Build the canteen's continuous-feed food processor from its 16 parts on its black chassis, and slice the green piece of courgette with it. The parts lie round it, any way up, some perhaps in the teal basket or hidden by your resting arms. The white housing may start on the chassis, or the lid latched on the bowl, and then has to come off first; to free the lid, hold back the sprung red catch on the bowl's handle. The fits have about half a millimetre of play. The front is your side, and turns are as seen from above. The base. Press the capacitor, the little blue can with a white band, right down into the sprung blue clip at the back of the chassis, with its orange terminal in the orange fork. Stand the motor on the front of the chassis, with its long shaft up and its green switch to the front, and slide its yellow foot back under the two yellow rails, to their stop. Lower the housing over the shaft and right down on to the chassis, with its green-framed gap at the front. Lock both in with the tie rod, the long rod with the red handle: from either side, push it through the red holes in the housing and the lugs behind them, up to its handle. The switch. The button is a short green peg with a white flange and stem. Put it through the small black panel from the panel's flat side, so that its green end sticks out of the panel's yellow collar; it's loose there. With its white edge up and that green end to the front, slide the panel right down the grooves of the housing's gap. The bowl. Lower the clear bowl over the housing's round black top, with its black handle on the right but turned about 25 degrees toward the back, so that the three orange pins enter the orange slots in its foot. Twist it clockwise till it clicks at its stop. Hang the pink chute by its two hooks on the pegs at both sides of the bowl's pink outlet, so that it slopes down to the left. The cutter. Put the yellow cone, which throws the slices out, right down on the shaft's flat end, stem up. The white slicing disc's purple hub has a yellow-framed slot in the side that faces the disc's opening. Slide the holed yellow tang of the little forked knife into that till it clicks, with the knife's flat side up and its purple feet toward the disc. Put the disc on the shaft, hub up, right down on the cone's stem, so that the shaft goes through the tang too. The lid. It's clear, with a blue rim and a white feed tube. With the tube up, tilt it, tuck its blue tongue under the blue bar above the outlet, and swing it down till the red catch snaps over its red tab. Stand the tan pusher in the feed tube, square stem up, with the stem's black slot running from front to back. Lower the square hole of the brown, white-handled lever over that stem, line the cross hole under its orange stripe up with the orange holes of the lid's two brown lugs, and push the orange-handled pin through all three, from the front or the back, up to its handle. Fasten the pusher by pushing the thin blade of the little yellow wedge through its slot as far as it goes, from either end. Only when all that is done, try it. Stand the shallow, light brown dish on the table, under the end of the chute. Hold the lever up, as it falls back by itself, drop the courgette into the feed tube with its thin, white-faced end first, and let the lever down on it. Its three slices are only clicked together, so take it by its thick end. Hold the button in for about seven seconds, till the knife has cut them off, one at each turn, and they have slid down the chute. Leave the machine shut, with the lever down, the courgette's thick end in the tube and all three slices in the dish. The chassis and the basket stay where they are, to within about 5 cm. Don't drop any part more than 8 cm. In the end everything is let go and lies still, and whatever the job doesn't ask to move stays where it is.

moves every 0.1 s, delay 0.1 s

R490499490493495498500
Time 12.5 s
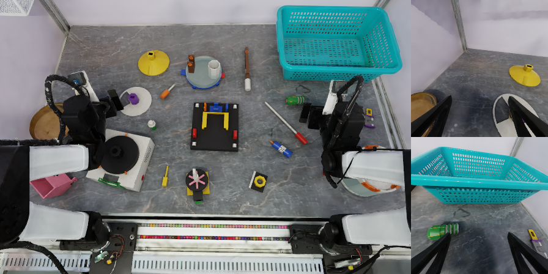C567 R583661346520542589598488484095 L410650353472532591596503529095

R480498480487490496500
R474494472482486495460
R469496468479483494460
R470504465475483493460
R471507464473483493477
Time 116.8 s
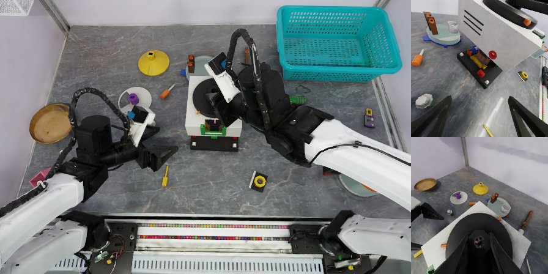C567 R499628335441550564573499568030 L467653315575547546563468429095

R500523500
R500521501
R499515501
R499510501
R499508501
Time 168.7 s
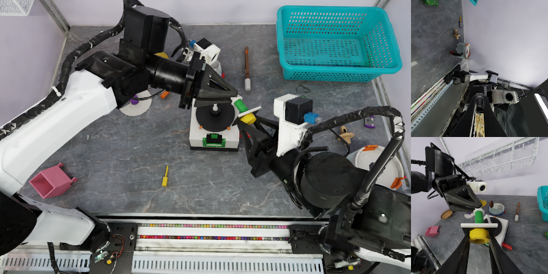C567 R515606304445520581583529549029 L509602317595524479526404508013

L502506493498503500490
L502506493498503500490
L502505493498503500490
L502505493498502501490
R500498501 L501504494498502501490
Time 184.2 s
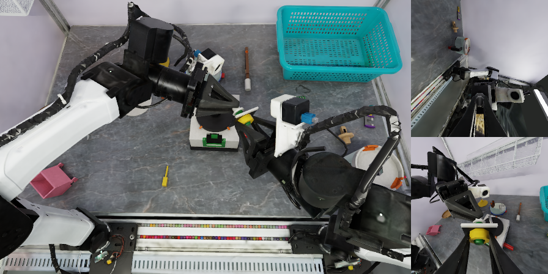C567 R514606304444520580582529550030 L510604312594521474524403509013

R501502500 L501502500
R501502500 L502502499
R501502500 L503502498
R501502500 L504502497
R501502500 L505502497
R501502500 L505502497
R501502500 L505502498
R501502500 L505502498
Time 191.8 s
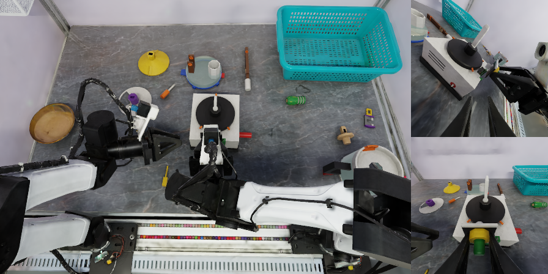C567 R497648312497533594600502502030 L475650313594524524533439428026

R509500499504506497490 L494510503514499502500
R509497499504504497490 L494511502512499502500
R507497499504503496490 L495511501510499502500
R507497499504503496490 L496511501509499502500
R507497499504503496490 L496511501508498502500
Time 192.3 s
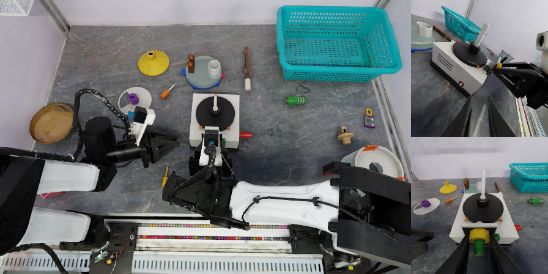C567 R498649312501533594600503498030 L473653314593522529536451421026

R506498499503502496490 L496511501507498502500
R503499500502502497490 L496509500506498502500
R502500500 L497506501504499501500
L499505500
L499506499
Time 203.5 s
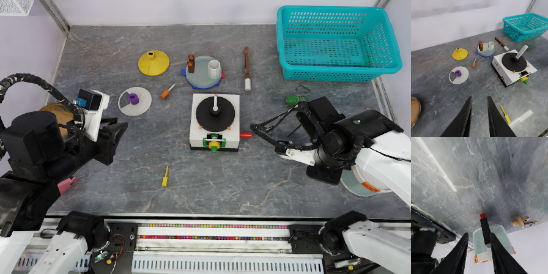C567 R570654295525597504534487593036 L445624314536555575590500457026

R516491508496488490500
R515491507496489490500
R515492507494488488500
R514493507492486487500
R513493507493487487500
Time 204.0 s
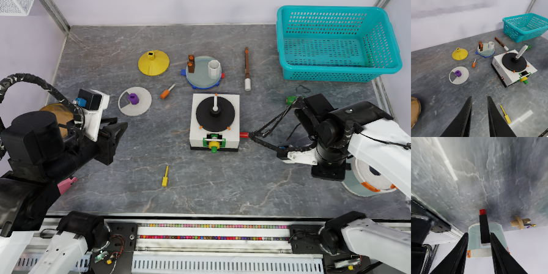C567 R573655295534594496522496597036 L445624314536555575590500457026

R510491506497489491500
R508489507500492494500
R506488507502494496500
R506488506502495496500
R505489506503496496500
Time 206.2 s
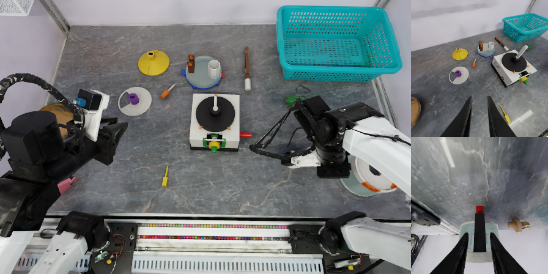C567 R579658297543590496509500600036 L445624314536555575590500457026

R505512501
R505513500
R506513500
R505511501
R504509501
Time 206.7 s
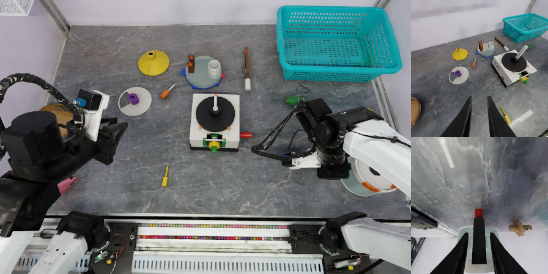C567 R580661297542591497509499600036 L445624314536555575590500457026

R503507501
R502506500
R503506499
R502505499
R501503499
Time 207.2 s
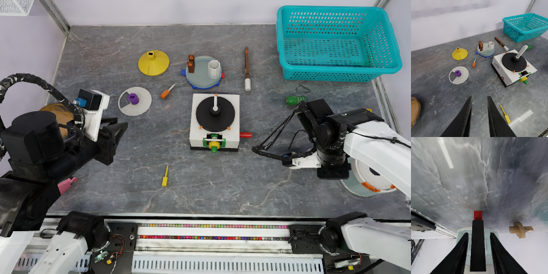C567 R580662297542591497510499600036 L445624314536555575590500457026

hold
hold
hold
R500501499499500500464
R500500500500500500464
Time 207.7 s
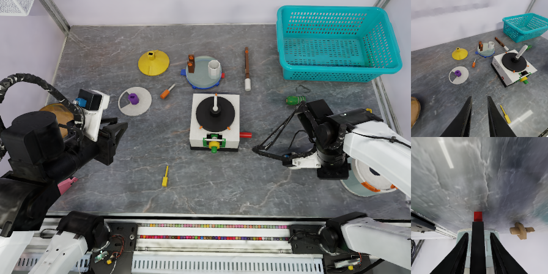C567 R581663297542591497510499599027 L445624313536555575590500457026

R500500500500500500483
R500500500500500500483
R500500500500500500483
R500490499
R500480498
R500470498
R501461500
R502468500
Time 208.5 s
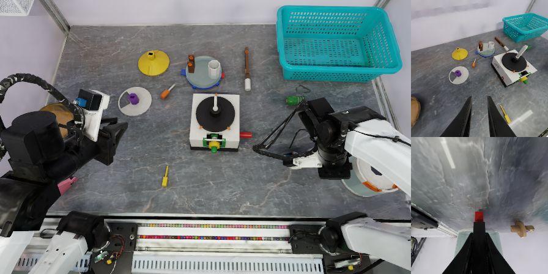C567 R580660297541591496510500599018 L445624313536555575590500457026

R503478497
R503487495
R503489497
R502490499
R502490500
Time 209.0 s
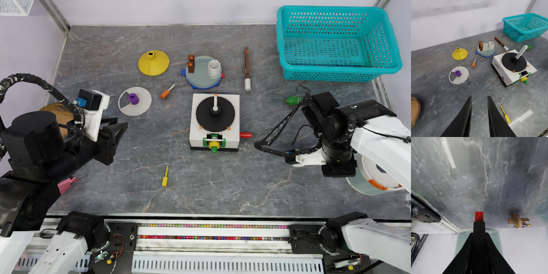C567 R580656296541591495510500599018 L445624313536555575590500457026

R502491501
R501493502
R502496501
R502498500
hold
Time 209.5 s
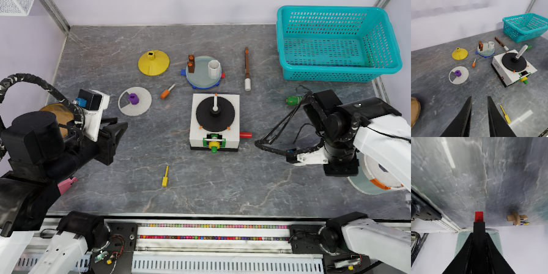C567 R580653296541591496510500599018 L445624313536555575590500457026

hold
R501499502
hold
hold
hold
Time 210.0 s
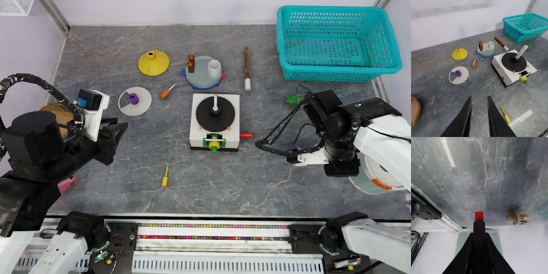C567 R581653296542591496510500599018 L445624313536555575590500457026

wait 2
R497490505501504506490 L515501497497500494500
R495479509502507512490 L530501493494501488500
R494478509502507514490 L530501494494500487500
R490479506501506516490 L528500495493496484500
R485481502499505518490 L528500496492493483500
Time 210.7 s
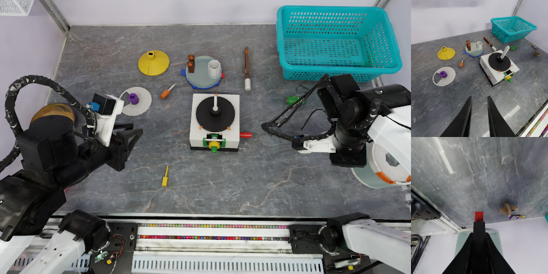C567 R581646301535594499518495598018 L455624309547554569586488450026

R484483501499505518490 L527500496493493484500
R481483503500506520490 L529500495492493483500
R479484502499506521490 L528499496492491482500
R479486502499505520490 L526499497493492483500
R475486504500505521490 L528498495493492482500
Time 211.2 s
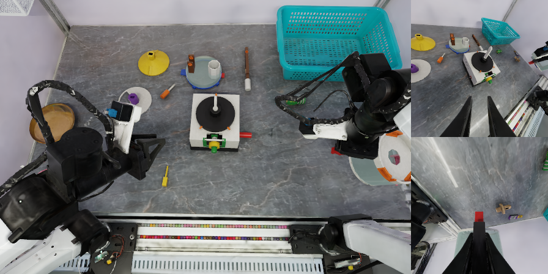C567 R579637303518598500528495596018 L469626303559552562581466452026

R472488505500506523490 L530497494492492481500
R473489505499506522490 L528496495494493483500
R471489506500506523490 L529496494493493481500
R468488506500507524490 L530495494493492480500
R469490505500506523490 L526494495494493482500
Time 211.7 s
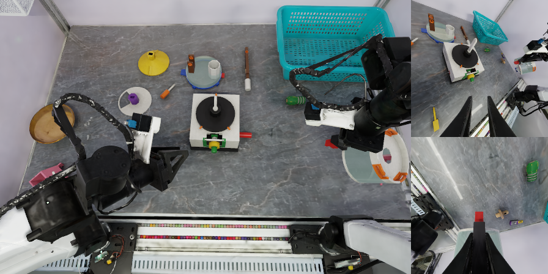C567 R573631305499600501535499594018 L482629297568548555572445458026

R465489505500507525490 L528493494493493480500
R462488505500508527490 L530491494492492477500
R466490505500507524490 L524493496494493481500
R462489506501507526490 L525492495493493479500
R458487506501507529490 L527489495492493476500
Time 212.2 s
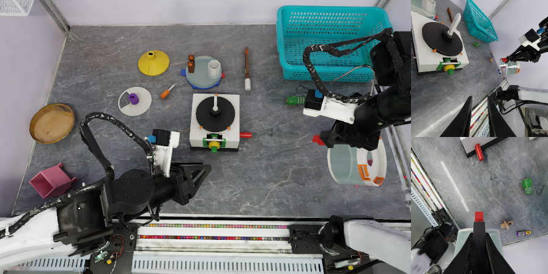C567 R566628305479598503542507591018 L494631289577540550560428466026

R452486504501507533490 L530491491491494473500
R447486503501506535490 L530491490489495472500
R445488500500506537490 L526487495489494470500
R444490498499505538490 L523482498489494468500
R443490496499503539490 L518481500489495467500
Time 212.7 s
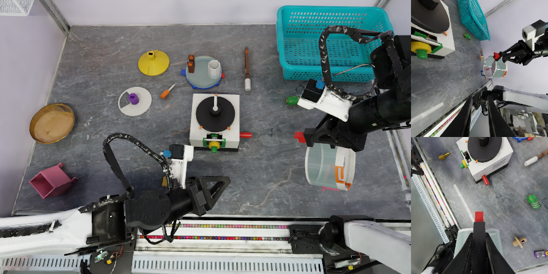C567 R554626304454589505547519586018 L506635283584528546541411479026

R442489496499502539490 L513480501489496466500
R443488494499501540490 L508478503493496473500
R445487493499500540490 L504475504496496480500
R457485497499500534490 L501474505499497486500
R460483496499498533490 L499482505500497491500
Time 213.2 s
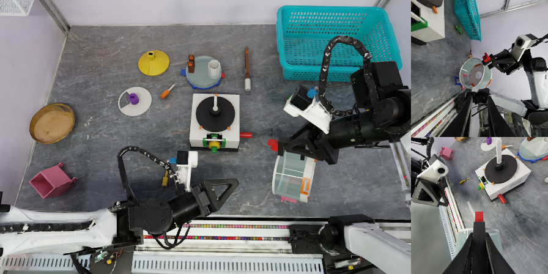C567 R540630300430571505543536583018 L510634281588511546517402491026

R463483496500497532490 L499489505500497495500
R464485492499496531490 L499492505501497497500
R470482493500496527490 L499495504501497498500
R473480495501495526490 L499497503
R475480494501494525490 L500498502
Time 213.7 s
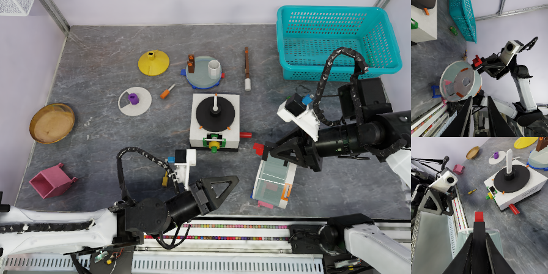C567 R532631298418558505537545581018 L510630282588506547511401492026

R477483492500493524490
R478483490500493523490
R479482490500493523490
R479481489500492523490
R481480490500492523490
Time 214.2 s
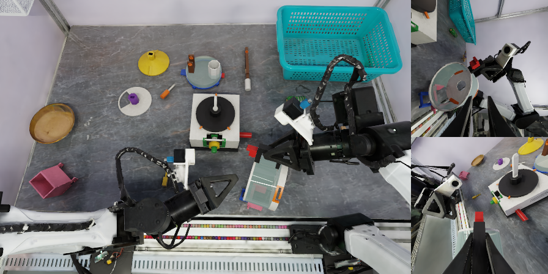C567 R529633297413549505532549581018 L510630283587505548510401492026

R483480491501493520490
R486480492501493518490
R487479492502493517490
R488480493502492516490
R488481492501492516490
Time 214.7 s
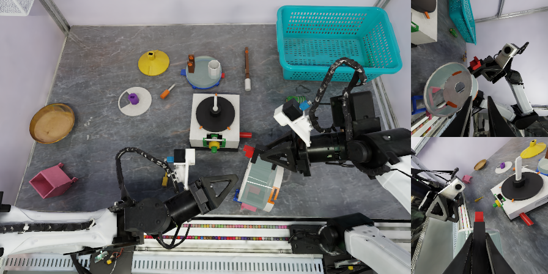C567 R527632296411544505530551581018 L510630283587505548511401491026

R489481492501492515490
R490483492501493514490
R492484493501494512490
R493486494500495510490
R495487494500495508490
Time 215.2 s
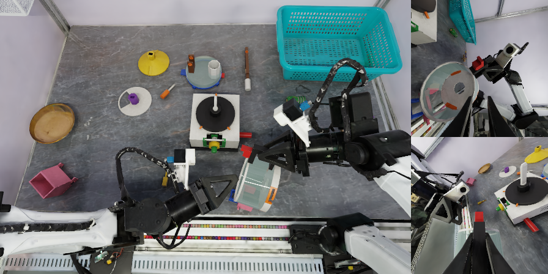C567 R525631296408538503524552582018 L510630283587505548511401491026

R496490495500496507490
R498493496499497505490
R499496498
hold
hold
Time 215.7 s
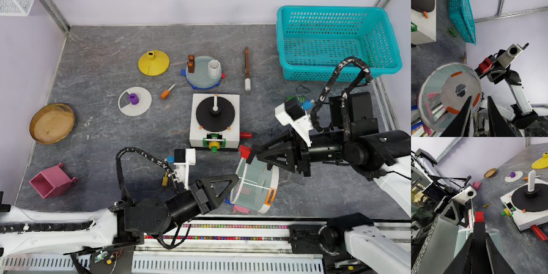C567 R523628294405531499517553583018 L510630283587505548511401491026

hold
hold
hold
hold
hold
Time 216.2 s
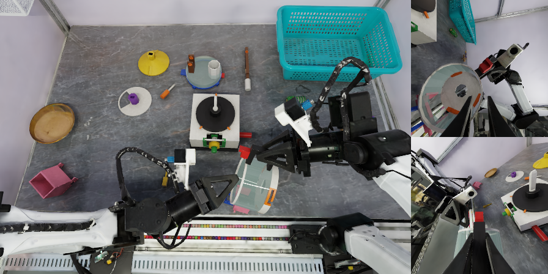C567 R523628294405531498516554583018 L510630283587505548511401491026

hold
hold
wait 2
L504499506
L508499511499500499500
L508498510
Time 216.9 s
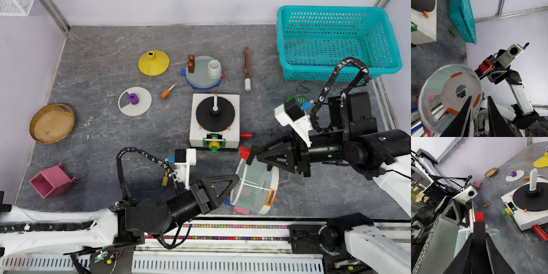C567 R523628294405531498516554583018 L511630283587506548511401491026

L508498509
L508496506500501497500
L509496507500501497500
L506493505500501496500
L506491505500501496500
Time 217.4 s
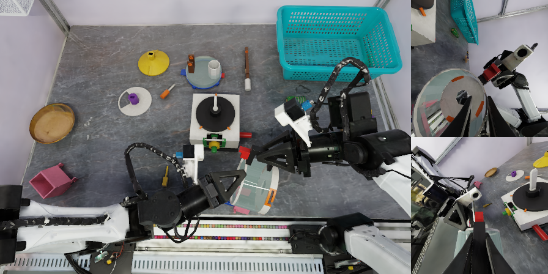C567 R523628294405531498516554583018 L515632286587508549514401492026

L506491505500500496500
L507493506500500496500
L507494506500500496500
L505494506500500496500
L502492505500500496500
